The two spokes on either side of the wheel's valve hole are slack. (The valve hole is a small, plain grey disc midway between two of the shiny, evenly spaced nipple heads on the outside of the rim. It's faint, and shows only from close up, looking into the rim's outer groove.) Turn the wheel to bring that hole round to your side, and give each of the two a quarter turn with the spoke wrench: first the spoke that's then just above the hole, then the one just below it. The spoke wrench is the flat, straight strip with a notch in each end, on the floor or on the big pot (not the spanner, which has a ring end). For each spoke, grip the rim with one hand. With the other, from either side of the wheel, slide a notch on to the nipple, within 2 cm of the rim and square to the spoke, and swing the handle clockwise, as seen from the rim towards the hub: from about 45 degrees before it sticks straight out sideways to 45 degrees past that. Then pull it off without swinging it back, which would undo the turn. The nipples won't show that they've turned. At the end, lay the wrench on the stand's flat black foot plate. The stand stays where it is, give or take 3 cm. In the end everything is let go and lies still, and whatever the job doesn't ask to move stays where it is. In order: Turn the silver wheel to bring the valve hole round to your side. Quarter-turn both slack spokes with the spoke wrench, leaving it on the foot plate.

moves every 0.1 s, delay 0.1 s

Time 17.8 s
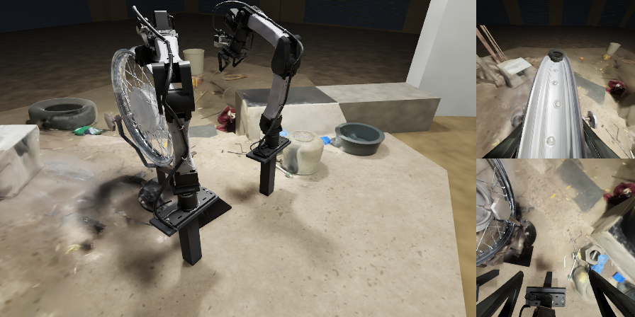C532 R485591582463588528559499581092 L409569532436538567571498570071

L496490506500502502515
L499488505
L509483495501505501500
L519480483501507501500
L527475474502509501500
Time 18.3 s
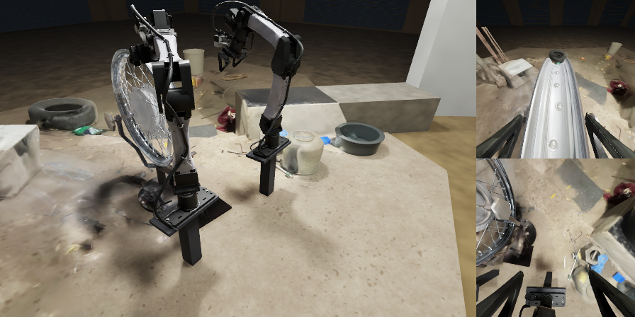C532 R485591582463588528559499581092 L409569531436539566572500570086

L524473478503508501500
L526485478502508501500
L529499479500508500500
L533506475498509500500
L533509472499508500500
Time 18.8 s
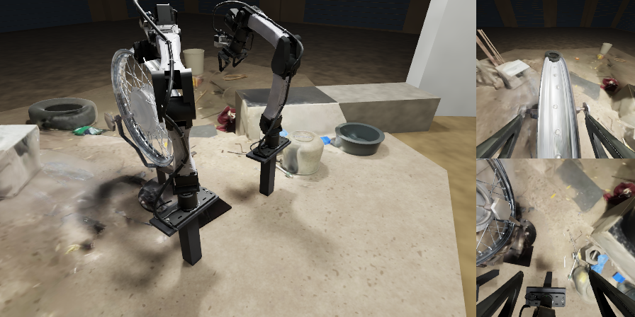C532 R485591582463588528559499581092 L419564521441537572577499564086

L532511472500507499500
L530516472499505499500
L519512480
L517515481500502500500
L519520480500503500500
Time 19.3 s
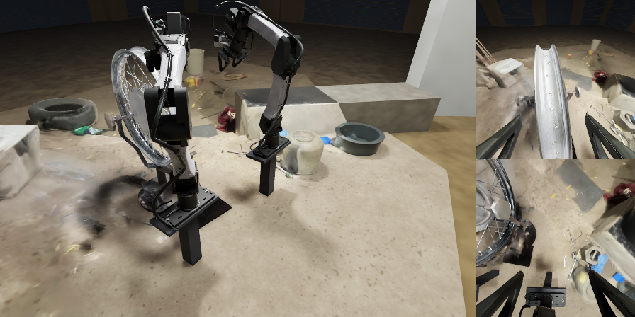C532 R485591582463588528559499581092 L431568510448538577583499556086

L523523479500504500500
L521522480503505500500
L520526483505505501500
L514522488505504501500
L514525489504504502500
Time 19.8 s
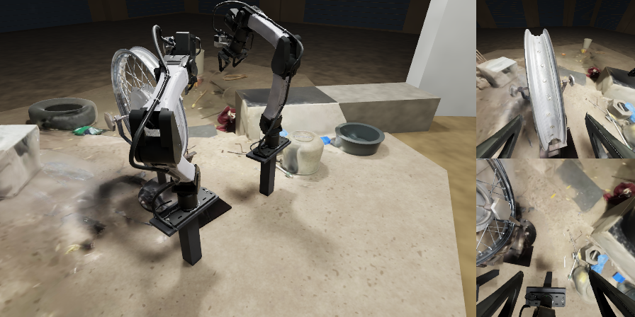C532 R485591582463588528559499581092 L441579502455535582587498548086

L515527488505505502500
L514528490503505502500
L514527490504505502500
L516528489505506502500
L515529489505506503500
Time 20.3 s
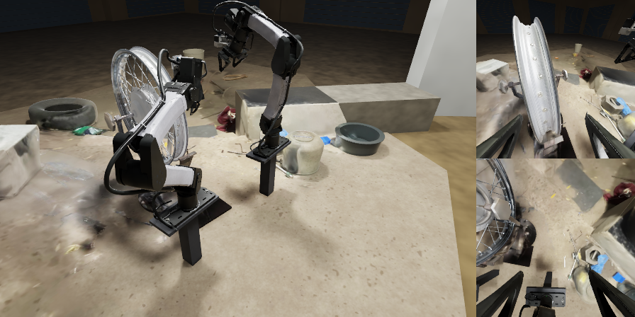C532 R485591582463588528559499581092 L449592496464527589592496538086

L514529488505505503500
L515530488505505503500
L515530488505505504500
L513529488505504503500
L511526488505503503500
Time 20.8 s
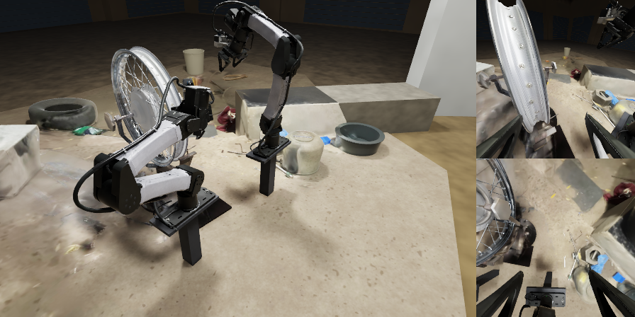C532 R485591582463588528559499581092 L457606492475519595596496526086

L509523489504503503500
L504514492504500502500
L502510494503500502500
L502509495503500502500
L503510495503501502500
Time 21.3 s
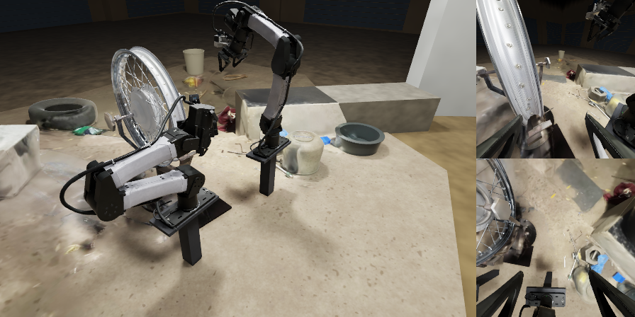C532 R485591582463588528559499581092 L461615488480514597598497521086

L504509496
L503507496
L502505497501500502500
L502505497502500501500
L502506497
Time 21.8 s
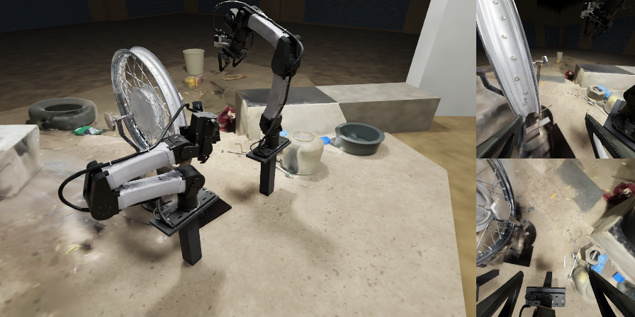C532 R485591582463588528559499581092 L463618487481512597598498519086

L502505497501501501500
L500502498
hold
hold
hold
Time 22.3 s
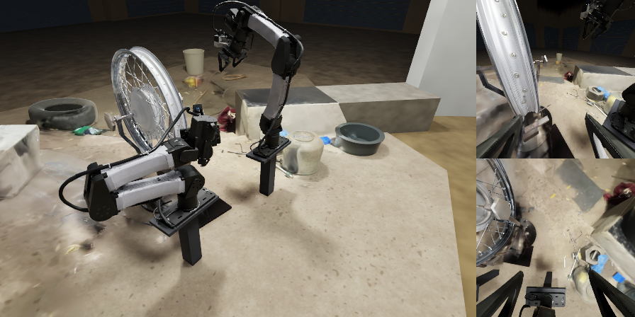C532 R485591582463588528559499581092 L463619486482511598598497519086

hold
R507505503499505500500 L499486502502503496500
R514510505498511500500 L497471504503504491500
R519513506497515500500 L498458506505507487500
R521511507498518501494 L499447506508509484500
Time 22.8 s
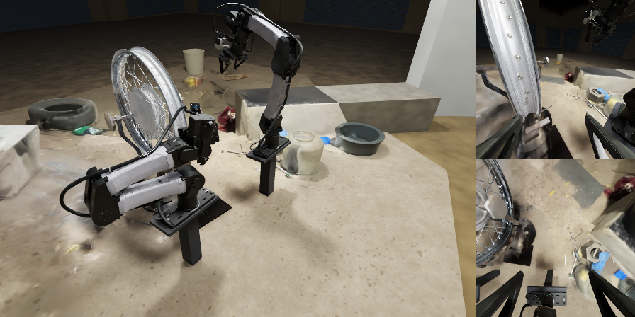C532 R488595583466590527564501577092 L460614487481510598597491520086

R523511508498520501494 L500447505509510484500
R521511507498519501500 L503451505509511485500
R522512507498520500500 L504450505511511484495
R523513508498521500500 L503449505513511483495
R521512508498520500500 L504453504512510485500
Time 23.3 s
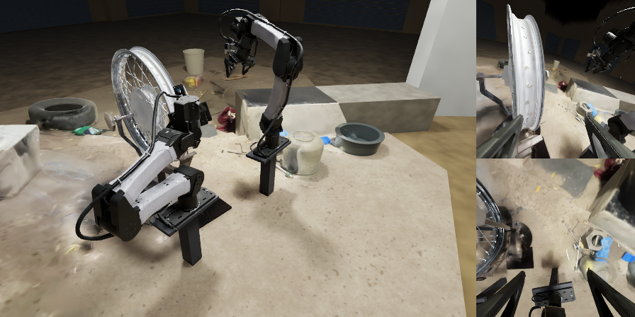C532 R496601586474592530580504559087 L455598489482501598594471517082

R522513508498520501493 L503452504513511485500
R523514508499521501493 L501450504514511485500
R521512506499519500500 L500453504513510486500
R522513506499520500500 L502453504514512487500
R524515507499521500500 L499453506514512487500
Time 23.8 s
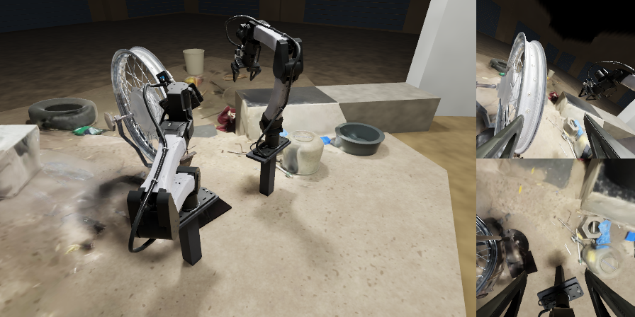C532 R503607589481593532591505540081 L449584490482489598588454511082

R522514506499519500500 L499458505512512489500
R522514506499520500493 L497460506511514489495
R523515506499521500493 L493460506511515489495
R521513505499519500500 L496465505509514490500
R521513505500519500500 L494470506506517489500
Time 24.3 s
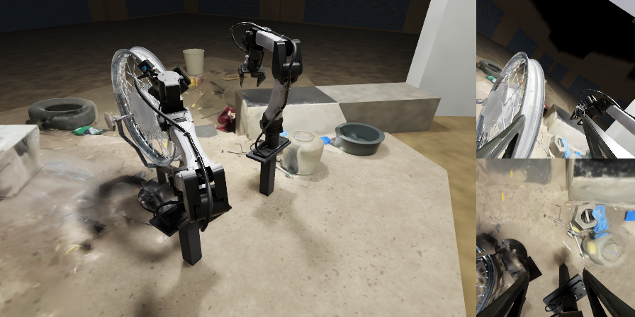C532 R512616591490595531599506514074 L439570492480474595580440501077

R522514505500520500500 L488471506506517489500
R522514504500519500500 L484472505505515489500
R523514504500519499494 L483482507502519487495
R524514504500520499494 L479485506501520486495
R523514504500519499500 L479489505499519485500
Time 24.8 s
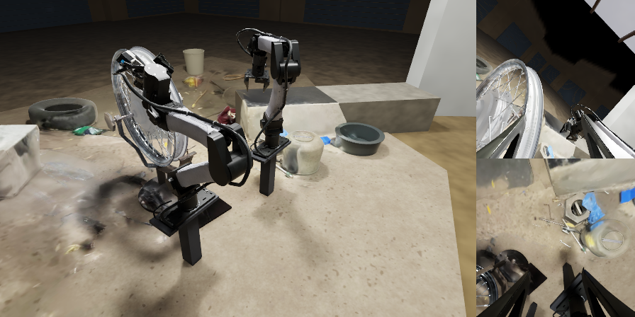C532 R519622593497595530600506493070 L429562494486468593573433488074

R525516504499521499500 L478498508496521482500
R527519504499523499500 L477499508496522482500
R522516503499519499500 L483499506496518486500
R523519502498521499493 L485507512495520484495
R526522503498523499493 L487508516497522485495
